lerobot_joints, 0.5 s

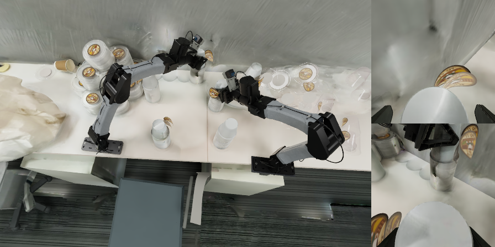R joints 44 82 48 6 0 0, 314 -130 183, 64 61 -47, 69 -72 -1, 67. L joints -41 130 110 -5 0 0, 495 -5 194, 68 -60 -43, -66 -75 0, 91. Camera -272 -4 984, 42 3 -91, 11 -99 2
{"right_j1.pos": 43.5, "right_j2.pos": 82.4, "right_j3.pos": 48.2, "right_j4.pos": 6.1, "right_j5.pos": -0.2, "right_j6.pos": 0.3, "right_grip.pos": 72, "left_j1.pos": -41.4, "left_j2.pos": 130.0, "left_j3.pos": 109.8, "left_j4.pos": -5.2, "left_j5.pos": -0.1, "left_j6.pos": -0.3, "left_grip.pos": 99}

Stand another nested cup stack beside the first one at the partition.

{"right_j1.pos": 42.9, "right_j2.pos": 81.4, "right_j3.pos": 59.9, "right_j4.pos": -7.9, "right_j5.pos": -0.1, "right_j6.pos": 0.3, "right_grip.pos": 44, "left_j1.pos": -41.7, "left_j2.pos": 114.1, "left_j3.pos": 93.2, "left_j4.pos": -6.4, "left_j5.pos": -0.3, "left_j6.pos": -0.3, "left_grip.pos": 100}
